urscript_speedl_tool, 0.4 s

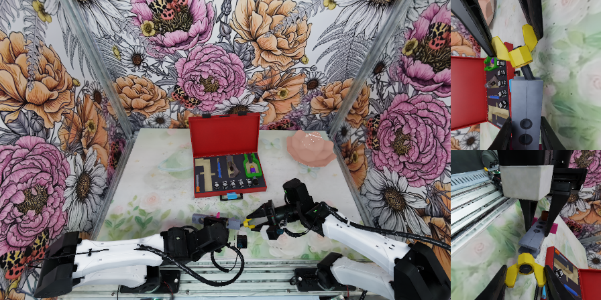R 100 724 289, -91 41 -9, -36 -66 66, 41. L 5 739 286, 47 62 62, -3 72 -70, 30. Camera 881, 1 76 65, 100 -1 0

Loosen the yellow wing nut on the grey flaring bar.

speedl(in_tool([0.003, -0.002, 0.002, 0.01, 0.01, 0.01]), a=5) # right
rq_move(66) # right
speedl(in_tool([0.001, 0.000, 0.000, 0.00, 0.01, 0.00]), a=5) # left
rq_move(255) # left
